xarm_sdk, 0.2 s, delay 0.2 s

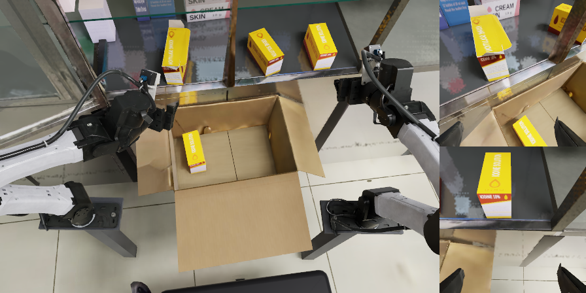R 331 -349 219, 82 12 -56, 15 -99 0, 87. L 254 175 224, 82 -34 -46, -37 -93 3, 85. Camera -257 23 976, 45 -1 -89, 1 -100 1
right.set_servo_cartesian([331.3, -348.8, 219.3, 179.6, -55.8, 9.1])
right.set_gripper_position(809)
left.set_servo_cartesian([253.7, 175.0, 224.5, 176.8, -62.7, -18.9])
left.set_gripper_position(790)

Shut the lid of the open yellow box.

right.set_servo_cartesian([333.3, -348.9, 226.0, 180.0, -57.3, 9.2])
right.set_gripper_position(818)
left.set_servo_cartesian([254.0, 174.9, 224.6, 176.8, -62.8, -18.8])
left.set_gripper_position(800)
